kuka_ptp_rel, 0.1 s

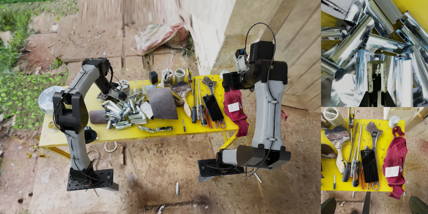R joints -12 78 98 -84 -5 -12, 275 -354 299, 44 0 -90, 2 -100 1, 92. L joints -12 125 106 -80 18 115, 366 176 83, -21 -27 -94, -81 58 1, 17. Camera -133 -22 948, 45 -3 -89, -9 -100 -2

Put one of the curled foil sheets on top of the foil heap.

L: PTP_REL {A1 0.04, A2 0.00, A3 -0.08, A4 0.08, A5 -0.02, A6 0.05}
L: GRIP(13.3)
